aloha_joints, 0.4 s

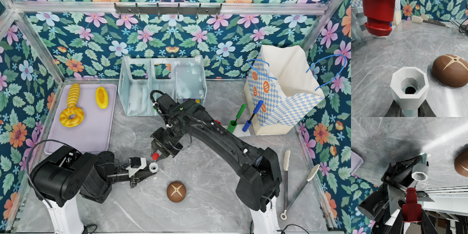R joints 42 120 113 -73 -33 81, 267 55 159, -27 49 -83, -62 -75 -24, 23. L joints -17 114 19 74 59 20, 253 76 44, 19 -96 -22, -98 -19 0, 21. Camera -5 -2 853, 53 -1 -85, 0 -100 1
[-0.299, 1.988, 0.336, 1.285, 1.021, 0.344, 0.23, 0.726, 2.096, 1.966, -1.269, -0.581, 1.411, 0.25]

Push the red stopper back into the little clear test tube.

[-0.299, 1.988, 0.336, 1.285, 1.021, 0.344, 0.11, 0.741, 2.160, 1.984, -1.303, -0.644, 1.632, 0.13]
